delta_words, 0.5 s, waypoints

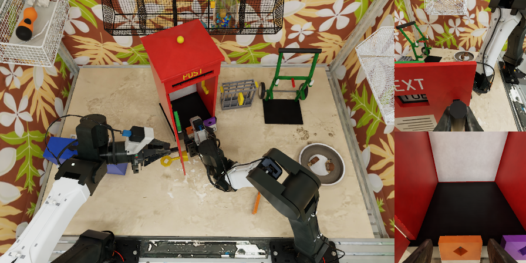R -28 789 406, -40 26 88, 91 1 41, 62. L -93 599 251, 97 20 16, 16 0 -99, 16. Camera 855, -1 89 45, 100 2 0

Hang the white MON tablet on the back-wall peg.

R right 2 down 17 near 1 tipnear 1 ccw 1 tipright 1 L right 0 tipaway 0 close 15
